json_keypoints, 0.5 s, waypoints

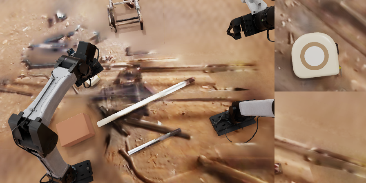R 277 -448 313, 46 -1 -89, -1 -100 1, 95. L 406 176 134, 38 12 -92, 30 -95 0, 95. Camera -10 0 856, 32 -2 -95, -31 -95 -9
{"right": {"points": [221.8, -446.2, 419.5, 277.8, -390.4, 312.6, 276.9, -505.0, 313.7]}, "left": {"points": [359.6, 162.3, 243.8, 423.0, 121.9, 134.0, 388.1, 231.0, 133.6]}}

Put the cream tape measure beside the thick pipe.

{"left": {"points": [382.3, 172.6, 166.0, 445.7, 125.4, 59.1, 418.3, 236.6, 55.2]}}
